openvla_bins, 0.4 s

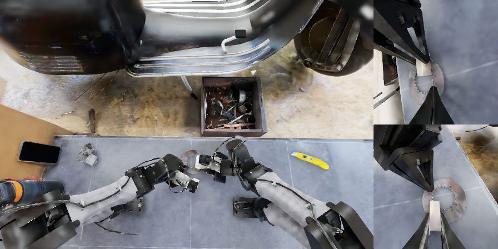R 65 169 735, -75 13 65, 18 -90 39, 18. L -2 174 741, 63 3 78, -32 92 22, 0. Camera 775, -1 -30 -95

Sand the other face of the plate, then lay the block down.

128 129 128 130 129 128 15 128 128 128 128 128 128 0
